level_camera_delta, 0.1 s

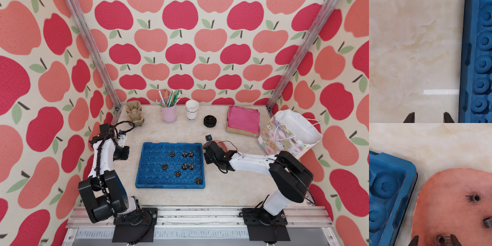R 155 824 446, -8 76 64, 96 -12 27, 26. L -316 761 387, 0 97 24, 100 0 -2, 26. Camera 875, 0 78 63, 100 0 0

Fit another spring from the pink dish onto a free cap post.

R512487523481476499499 L500500500500500500501
